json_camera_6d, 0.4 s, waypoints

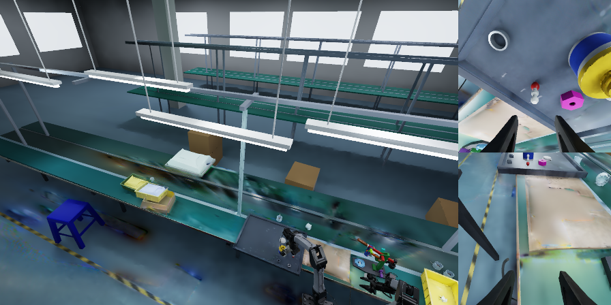R 990 969 1600, -70 14 70, 52 -58 64, 53. L 531 827 1777, 21 77 60, -42 -48 77, 44. Camera 1754, 0 -84 -54
{"right": {"position": [0.990, 0.969, 1.600], "rotation": [-0.488, -0.806, -0.334, 0.515, -0.575, 0.635], "gripper": 0.053}, "left": {"position": [0.531, 0.827, 1.777], "rotation": [-0.884, 0.411, -0.223, -0.418, -0.483, 0.769], "gripper": 0.044}}

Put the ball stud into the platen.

{"right": {"position": [0.990, 0.969, 1.600], "rotation": [-0.488, -0.807, -0.334, 0.515, -0.575, 0.636], "gripper": 0.054}, "left": {"position": [0.535, 0.827, 1.778], "rotation": [-0.815, 0.511, -0.273, -0.532, -0.472, 0.703], "gripper": 0.043}}
